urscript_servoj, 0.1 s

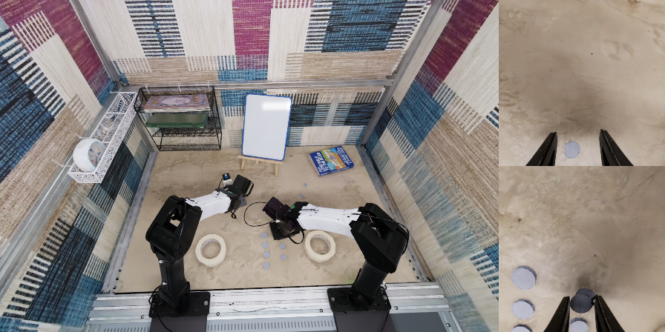R joints 49 101 59 -36 6 34, 240 -62 28, 20 9 -98, 25 -97 -3, 21. L joints -32 108 64 -19 -22 -43, 390 132 43, 54 8 -84, 25 -97 7, 42. Camera -120 55 908, 63 0 -78, -3 -100 -2
servoj([0.8482, 1.7578, 1.0289, -0.6327, 0.1053, 0.5870]) # right
rq_move(198) # right
servoj([-0.5661, 1.8814, 1.1164, -0.3303, -0.3774, -0.7464]) # left
rq_move(139) # left

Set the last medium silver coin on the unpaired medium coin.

servoj([0.8479, 1.7856, 1.0207, -0.6271, 0.1072, 0.5778]) # right
rq_move(232) # right
servoj([-0.5624, 1.9210, 1.1335, -0.3429, -0.3705, -0.7363]) # left
rq_move(136) # left
